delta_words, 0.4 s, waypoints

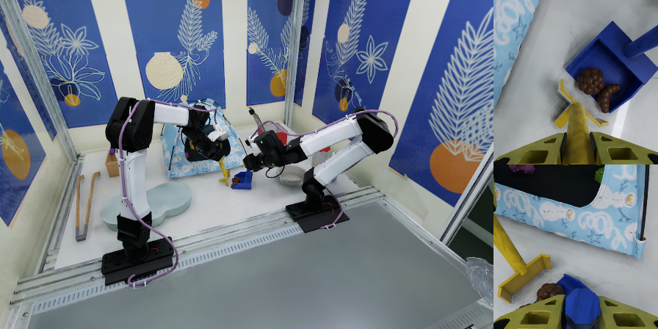R 7 554 879, -54 47 70, 78 -4 63, 16. L -109 552 885, 51 83 23, 63 -17 -76, 14. Camera 670, 0 55 84, 100 0 0

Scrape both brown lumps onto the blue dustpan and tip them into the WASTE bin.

R right 0 ccw 1 close 16 L right 32 down 6 tipleft 1 close 14
